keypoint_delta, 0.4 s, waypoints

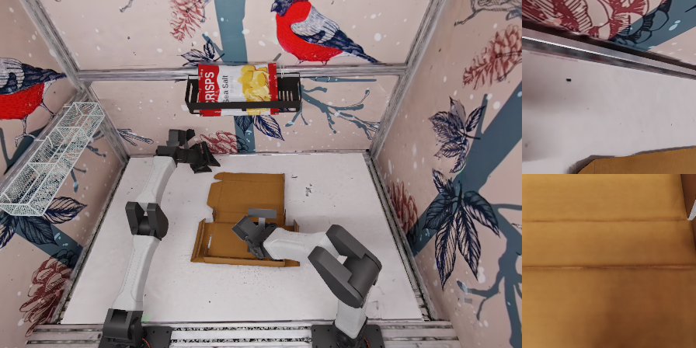R -13 873 409, 4 78 63, 100 1 -6, 41. L -215 822 737, 59 63 50, 76 -65 -6, 54. Camera 887, -1 76 65, 100 2 0

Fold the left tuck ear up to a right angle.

R504504498499506493508504492 L501500498503498498496504497
